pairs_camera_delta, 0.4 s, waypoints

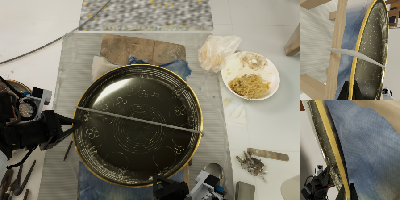R 17 185 616, -41 -41 81, 14 85 51, 5. L -190 64 691, 76 -13 64, 52 -48 -71, 6. Camera 942, 0 -46 -89

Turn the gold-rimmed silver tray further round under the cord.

R: position x=+19 y=-6 z=+5 rotation rx=-0.6 ry=-3.6 rz=-7.0 grip=-5 | L: position x=+4 y=+16 z=-10 rotation rx=+1.6 ry=-3.7 rz=-5.3 grip=-6
